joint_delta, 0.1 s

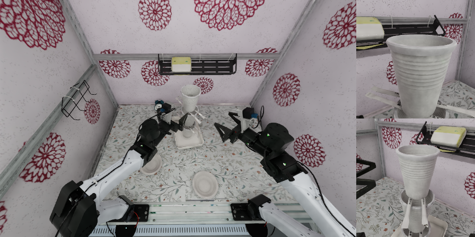R joints 21 52 53 -5 -17 -1, 293 -137 368, 79 61 -7, 61 -79 1, 91. L joints -32 77 51 30 2 0, 370 59 343, 82 -57 8, -57 -82 -1, 91. Camera -54 60 800, 64 -1 -77, -1 -100 0

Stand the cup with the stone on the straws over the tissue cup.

R500500500500500500501 L500486499490499492501
